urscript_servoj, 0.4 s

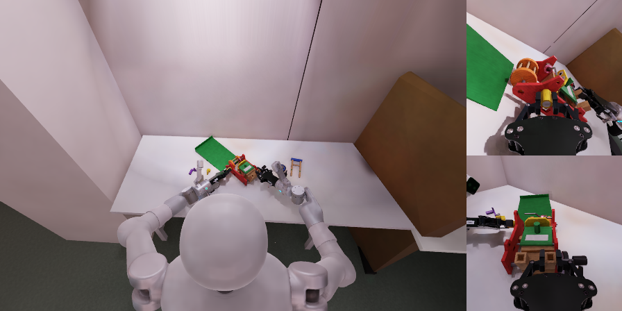R joints 32 37 -39 -75 42 6 27, 606 -131 80, 69 69 -21, 71 -71 -3, 18. L joints -55 30 87 -58 -113 -9 -29, 625 42 57, 68 -73 -3, -50 -50 70, 18. Camera -122 -31 1109, 63 4 -78, 4 -100 -1
servoj([0.5543, 0.6437, -0.6767, -1.3086, 0.7316, 0.1110, 0.4626]) # right
rq_move(188) # right
servoj([-0.9529, 0.5316, 1.5182, -1.0195, -1.9761, -0.1532, -0.5026]) # left
rq_move(189) # left

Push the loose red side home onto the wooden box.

rq_move(243) # right
servoj([-0.9610, 0.4930, 1.5162, -0.9716, -1.9788, -0.1418, -0.5091]) # left
rq_move(237) # left
